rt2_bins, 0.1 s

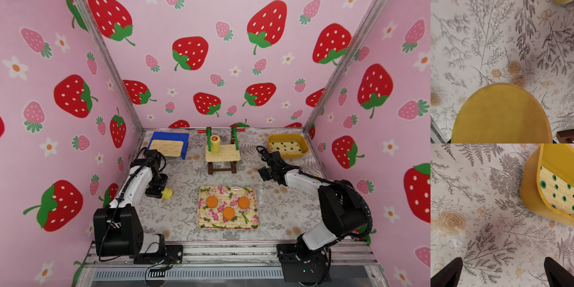R 385 -243 76, 63 -18 -76, 25 -87 42, 94. L 241 323 112, 5 4 -100, 99 -15 4, 56. Camera -116 63 893, 64 0 -77, -1 -100 0

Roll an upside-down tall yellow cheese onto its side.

0 128 128 128 128 129 128 0 128 128 128 128 128 128 142
